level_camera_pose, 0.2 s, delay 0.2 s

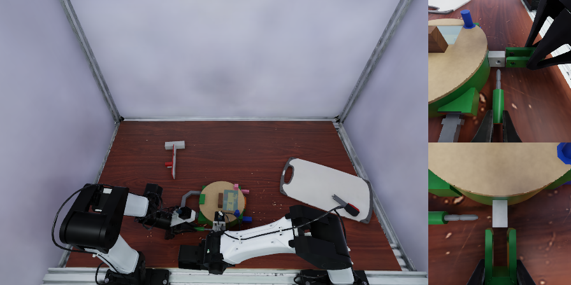R 1 826 263, 4 87 50, 100 0 -9, 27. L -87 830 323, 87 49 -6, -7 0 -100, 12. Camera 862, -1 75 66, 100 2 0
R500707316504587550600500491027 L478707331587549494493500400012

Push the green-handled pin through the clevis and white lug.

R500707317504587550600500492000 L478708331587550494493500400000
